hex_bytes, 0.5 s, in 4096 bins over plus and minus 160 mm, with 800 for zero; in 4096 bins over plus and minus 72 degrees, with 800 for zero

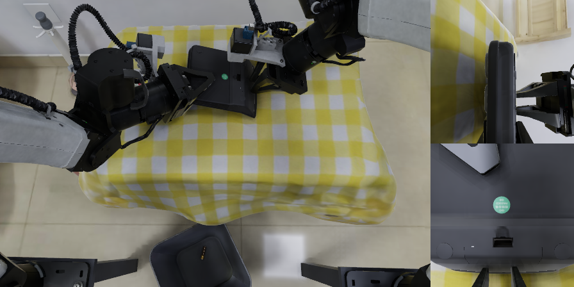R 68 503 293, -58 81 -2, 1 4 100, 20. L -27 479 284, 79 33 51, 38 -92 1, 20. Camera 544, -2 94 33, 100 2 0

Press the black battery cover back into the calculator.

7747C54A78377FD807C827EC7F37D982C7F27F3FFF
